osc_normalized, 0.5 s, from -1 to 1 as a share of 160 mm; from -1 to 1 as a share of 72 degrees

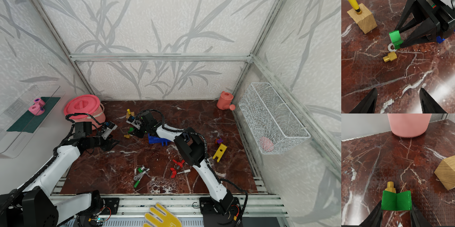R 400 190 67, 16 85 -50, 97 -24 -9, 38. L 309 267 123, 53 -39 -75, -59 -81 1, 56. Camera -53 -57 797, 64 0 -77, 0 -100 0

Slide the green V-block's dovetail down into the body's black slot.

[-0.584, -0.477, 0.183, 0.142, 0.186, 0.061, 0.42, -0.210, -0.448, -0.028, -0.199, 0.120, -0.353, -0.16]
